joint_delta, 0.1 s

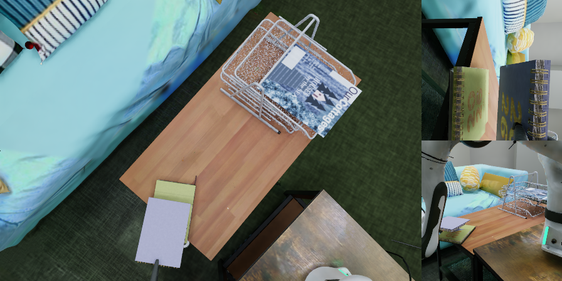R joints 73 60 -11 -94 -55 91 110, 417 327 119, 59 -79 -16, 7 -14 99, 16. Camera 456 31 1168, 12 -10 -99, -70 -71 -1

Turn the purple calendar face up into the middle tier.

R501476503465493506494484
